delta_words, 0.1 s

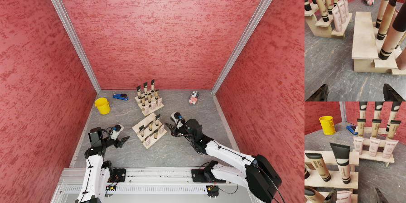R 119 704 401, -68 30 67, 70 1 71, 50. L -173 759 340, 65 44 62, 69 0 -72, 75. Camera 894, 1 78 63, 100 -1 0

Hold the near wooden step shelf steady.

R left 11 up 13 tipaway 2 ccw 2 tipleft 1 L right 8 up 7 near 6 tipaway 1 cw 2 tipright 1 close 1
